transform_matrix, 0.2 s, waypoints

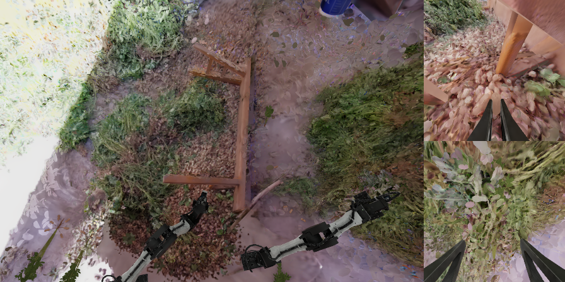R 156 -981 301, 19 -75 -63, -97 -24 0, 90. L 409 -116 58, 77 -45 -46, -51 -86 -2, 13. Camera 70 -101 1520, 44 -8 -89, -18 -98 0
right matrix: 0.153 -0.970 0.191 0.156 -0.610 -0.244 -0.754 -0.981 0.778 -0.002 -0.629 0.301; gripper: 0.090
left matrix: 0.384 -0.512 0.768 0.409 -0.251 -0.859 -0.446 -0.116 0.888 -0.022 -0.459 0.058; gripper: 0.013

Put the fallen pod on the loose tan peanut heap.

right matrix: 0.152 -0.970 0.190 0.156 -0.611 -0.243 -0.753 -0.980 0.777 -0.002 -0.629 0.300
left matrix: 0.377 -0.482 0.791 0.415 -0.214 -0.876 -0.432 -0.110 0.901 -0.006 -0.434 0.053; gripper: 0.009
